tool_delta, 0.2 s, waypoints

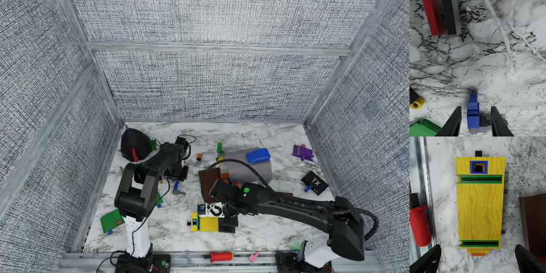R 82 800 238, -27 96 0, 0 0 100, 87. L -106 863 431, 0 100 1, 99 0 -16, 35. Camera 900, 2 78 63, 100 -3 0

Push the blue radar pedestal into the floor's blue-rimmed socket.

R500500500500500500501 L496498516500499500501
